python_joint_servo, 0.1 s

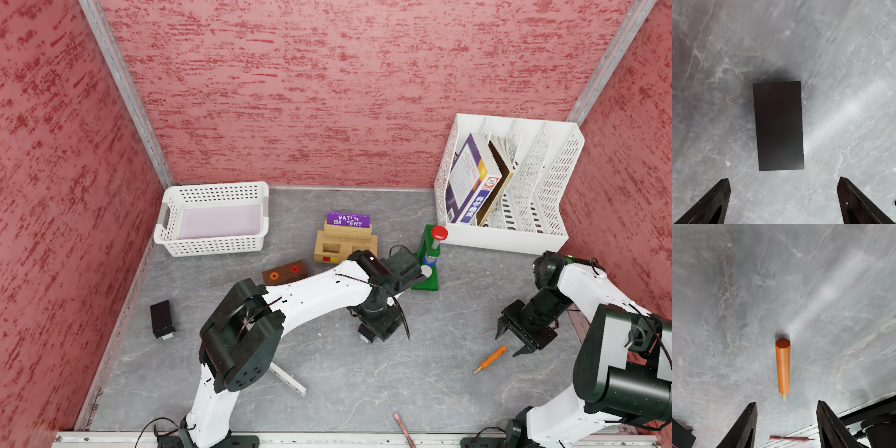R joints -16 92 58 -69 -11 38, 215 -337 63, -15 21 -96, -82 -57 0, 47. L joints -54 114 93 -59 -3 -9, 256 -31 88, 14 -11 -98, -70 -72 -2, 77. Camera -128 71 884, 64 -2 -77, 0 -100 2
right.servo_j([-0.275, 1.607, 1.014, -1.197, -0.185, 0.656])
right.gripper.move(0.047)
left.servo_j([-0.948, 1.998, 1.624, -1.024, -0.046, -0.164])
left.gripper.move(0.077)

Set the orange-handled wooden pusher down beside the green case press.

right.servo_j([-0.279, 1.601, 1.024, -1.198, -0.183, 0.649])
left.servo_j([-0.938, 2.093, 1.752, -1.152, -0.015, -0.208])
left.gripper.move(0.078)
